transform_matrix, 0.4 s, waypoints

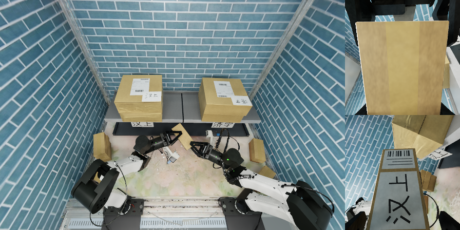R 227 -37 259, 45 89 13, 39 -6 -92, 92. L 273 22 281, 32 -93 20, 41 -6 -91, 60. Camera -103 70 881, 64 -2 -77, -1 -100 2
right matrix: 0.807 0.388 0.445 0.227 -0.459 -0.063 0.886 -0.037 0.372 -0.920 0.127 0.259; gripper: 0.092
left matrix: -0.857 0.407 0.316 0.273 -0.368 -0.056 -0.928 0.022 -0.360 -0.912 0.198 0.281; gripper: 0.060

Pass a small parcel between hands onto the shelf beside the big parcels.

right matrix: 0.785 0.409 0.466 0.238 -0.485 -0.064 0.872 -0.025 0.386 -0.910 0.148 0.268
left matrix: -0.857 0.404 0.319 0.274 -0.369 -0.048 -0.928 0.022 -0.359 -0.914 0.190 0.279; gripper: 0.019
